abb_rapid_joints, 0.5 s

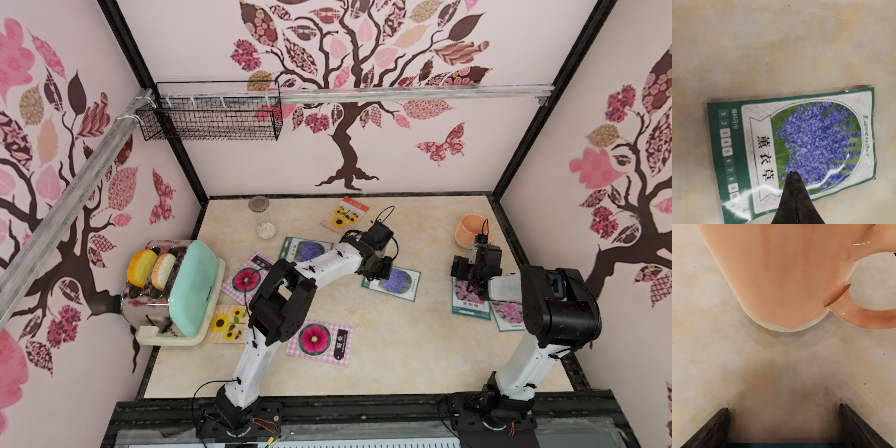R joints -7 105 39 24 4 4, 419 -370 14, 73 -17 -67, -23 -97 -1, 78. L joints -43 127 99 -34 7 -23, 376 -77 50, 26 -40 -88, -41 -87 27, 0. Camera -119 67 888, 64 -1 -77, -2 -100 -1
T_ROB_R: MoveAbsJ [-7.3,104.6,39.4,23.5,4.1,4.4], vmax, fine, tool0;
T_ROB_R: g_MoveTo 78.5;
T_ROB_L: MoveAbsJ [-42.8,127.2,99.5,-33.9,7.1,-22.7], vmax, fine, tool0;
T_ROB_L: g_MoveTo 0.0;

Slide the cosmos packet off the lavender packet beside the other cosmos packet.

T_ROB_R: MoveAbsJ [-7.3,102.2,43.4,5.7,4.0,4.7], vmax, fine, tool0;
T_ROB_R: g_MoveTo 77.6;
